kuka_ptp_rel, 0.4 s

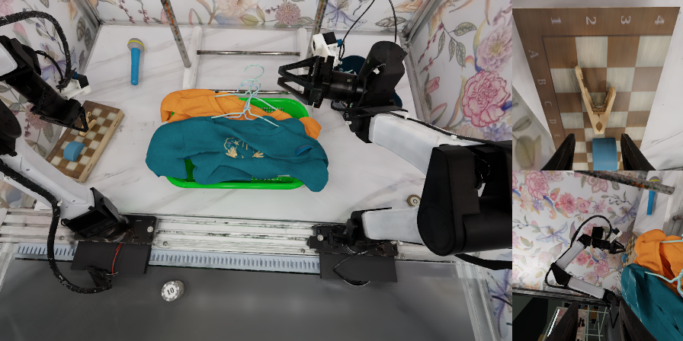R joints 8 79 37 41 -71 78, 293 -99 265, 19 98 0, 17 -4 -98, 39. L joints 31 104 72 -60 0 44, 270 462 68, -2 -2 -100, -24 -97 2, 46. Camera -104 -58 700, 38 2 -92, 5 -100 0

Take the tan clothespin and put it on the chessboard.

R: GRIP(39.7)
L: PTP_REL {A1 0.03, A2 -1.03, A3 10.42, A4 -11.23, A5 -0.15, A6 0.02}
L: GRIP(59.8)
